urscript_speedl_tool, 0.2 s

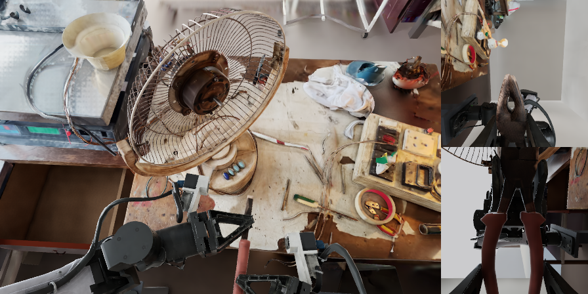R 25 494 4, -92 1 40, 1 100 0, 62. L 30 498 96, 96 1 27, 1 -100 1, 29. Camera 960, -2 89 45, 100 3 0

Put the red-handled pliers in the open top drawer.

speedl(in_tool([0.000, -0.002, 0.000, 0.02, 0.00, 0.00]), a=5) # right
rq_move(22) # right
speedl(in_tool([0.001, 0.003, -0.001, 0.00, 0.00, 0.00]), a=5) # left
rq_move(255) # left
